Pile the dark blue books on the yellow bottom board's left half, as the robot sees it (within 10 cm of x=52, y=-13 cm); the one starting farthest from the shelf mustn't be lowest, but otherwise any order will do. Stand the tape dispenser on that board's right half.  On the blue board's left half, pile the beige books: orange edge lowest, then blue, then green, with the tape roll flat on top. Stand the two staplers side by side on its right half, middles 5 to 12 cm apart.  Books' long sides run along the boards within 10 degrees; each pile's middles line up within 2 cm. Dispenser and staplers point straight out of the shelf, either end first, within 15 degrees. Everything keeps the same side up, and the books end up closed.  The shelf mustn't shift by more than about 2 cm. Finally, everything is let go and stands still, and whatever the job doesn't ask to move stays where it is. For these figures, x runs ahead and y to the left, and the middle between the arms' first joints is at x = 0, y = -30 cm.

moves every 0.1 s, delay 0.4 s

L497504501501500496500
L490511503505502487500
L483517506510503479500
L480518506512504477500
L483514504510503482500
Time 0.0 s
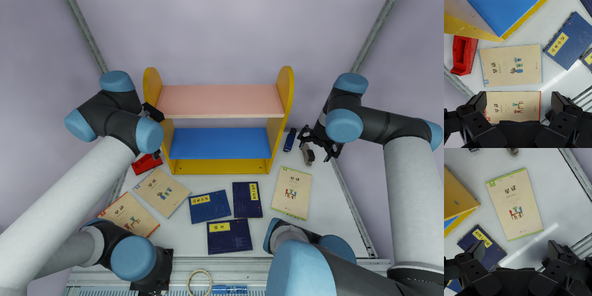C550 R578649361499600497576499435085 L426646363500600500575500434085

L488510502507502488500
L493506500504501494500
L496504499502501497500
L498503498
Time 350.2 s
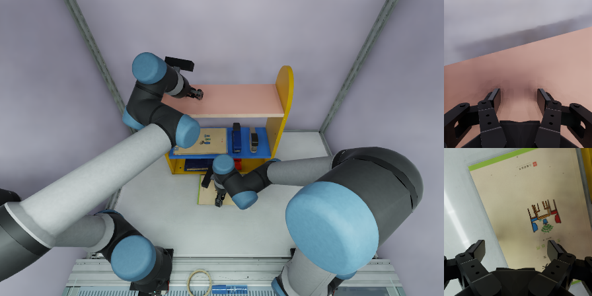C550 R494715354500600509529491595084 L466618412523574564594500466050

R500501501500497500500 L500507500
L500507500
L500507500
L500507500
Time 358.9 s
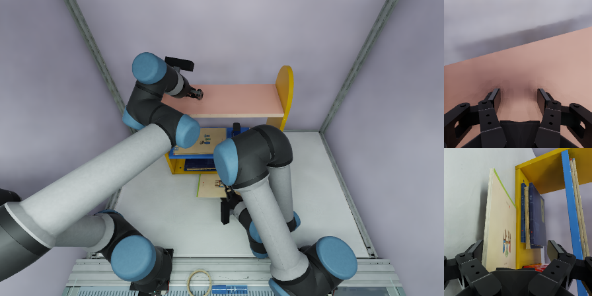C550 R492706359453542578500412547084 L466618412523574564594500466050

R506501499 L500507500
R505501499 L500507500
R505501499 L500507500
R504501499 L500507500
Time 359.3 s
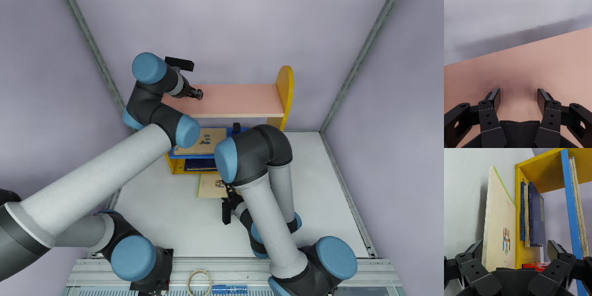C550 R493706359453541578500412547084 L466618412523574564594500466050

R503501499500500500483 L500507500
R502502499500500500483 L500507500
R501503499499500500483 L500507500
R501504498 L500507500
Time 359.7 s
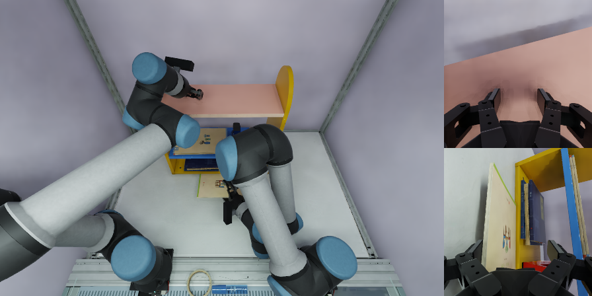C550 R495707359453541578500411547084 L466618412523574564594500466050

R501503498499500500491 L500507500
R501502498 L500507500
R501501498 L500507500
R501501498500500500460 L500507500
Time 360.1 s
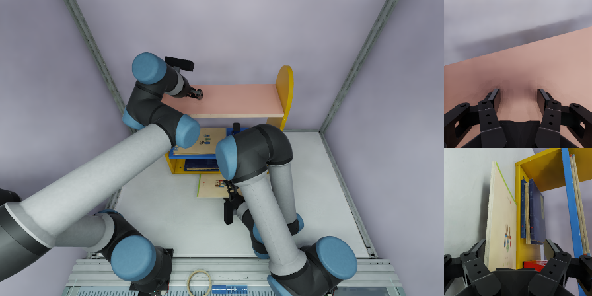C550 R495707359453541578500412547067 L466618412523574564594500466050

R501500498500500500460 L500507500
R500500499500500500460 L500507500
L500507500
R500500500500500500460 L500507500
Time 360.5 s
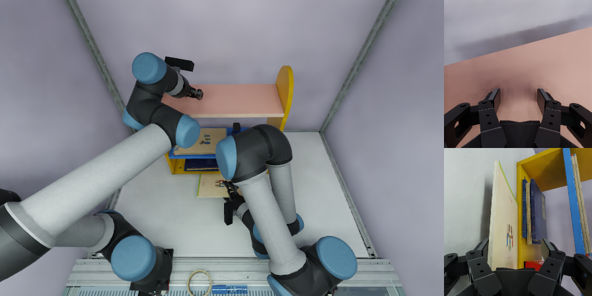C550 R495708359453541578500412547067 L466618412523574564594500466050

R500500500500500500460 L500507500
R500500500500500500468 L500507500
R500500500500500500473 L500507500
R500500500500500500477 L500507500
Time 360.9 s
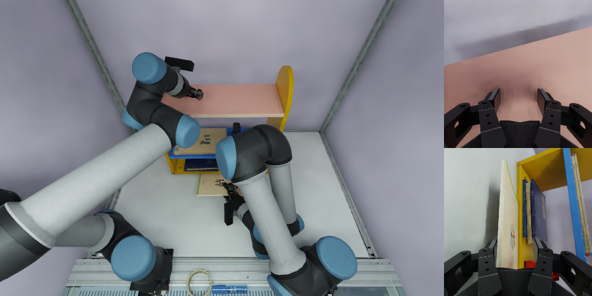C550 R495708358453541578500412547031 L466618412523574564594500466050

R500500500500500500487 L500507500
R500500500500500500493 L500507500
R500500500500500500493 L500507500
R500500500500500500493 L500507500
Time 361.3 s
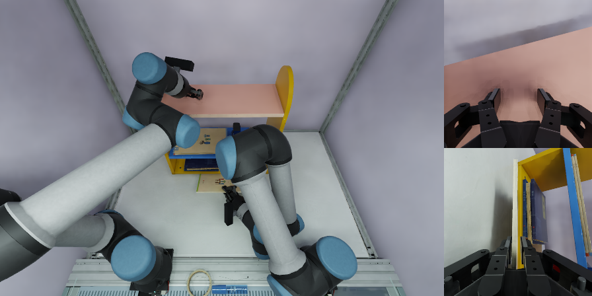C550 R495708358453541578500412547007 L466618412523574564594500466050

L500507500
L500507500
L500507500
L500507500
L500507500
L500507500
L500507500
L500507500
L500507500
L500507500
L500507500
L500507500
R496496496 L500507500
R493491493 L500507500
R485478491 L500507500
R478467490 L500507500
R469451491 L500507500
R462438492 L500507500
R456429493 L500507500
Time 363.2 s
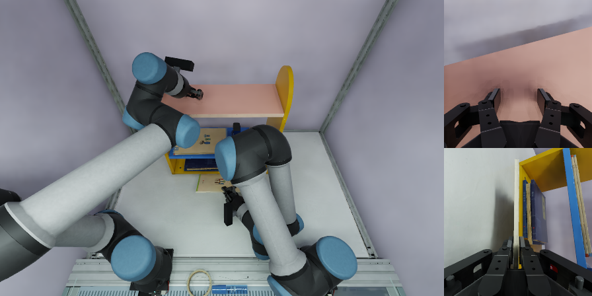C550 R494707358453542578500412547007 L466618412523574564594500466050

R453423493 L500507500
R464438495 L500507500
R463436495 L500507500
R462435495 L500507500
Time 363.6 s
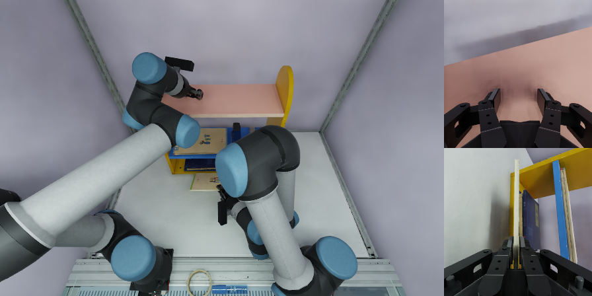C550 R487696356453542578500412548007 L466618412523574564594500466050

R458429495 L500507500
R454423494 L500507500
R464438495 L500507500
R475455496 L500507500
